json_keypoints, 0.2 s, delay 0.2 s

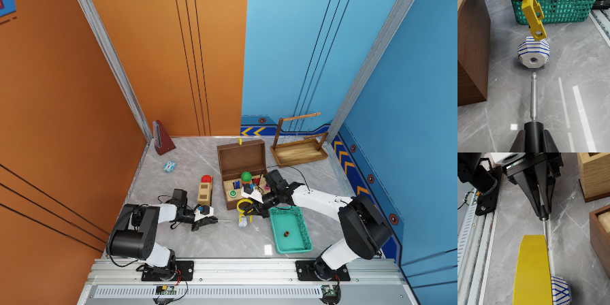R 199 -10 105, -21 82 -54, 93 -1 -38, 10. L 189 132 41, 1 -90 -43, -100 1 -3, 15. Camera -127 59 879, 65 1 -76, 0 -100 -1
{"right": {"points": [223.7, -107.7, 169.9, 185.1, -9.5, 110.9, 212.8, -9.9, 99.6]}, "left": {"points": [188.1, 240.6, 92.4, 171.3, 132.3, 40.5, 206.3, 132.0, 41.5]}}

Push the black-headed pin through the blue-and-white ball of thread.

{"right": {"points": [227.7, -104.0, 169.7, 196.2, -3.7, 111.0, 215.1, -3.7, 104.3]}, "left": {"points": [189.6, 241.1, 91.2, 178.9, 131.4, 42.7, 198.9, 131.2, 42.8]}}
